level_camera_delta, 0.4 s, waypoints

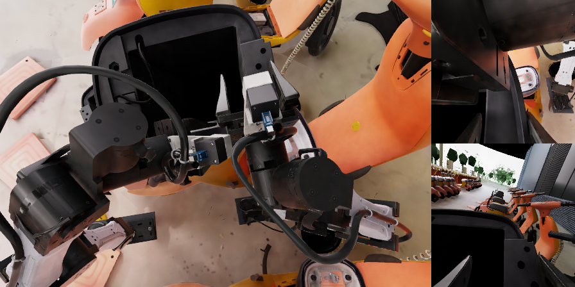R 74 314 192, -20 -9 98, 95 -25 17, 71. L 27 395 113, 82 44 37, 22 35 -91, 46. Camera 1321, 8 96 26, 100 -8 0

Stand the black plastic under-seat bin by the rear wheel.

R519444480511502504501 L487461488518503491455
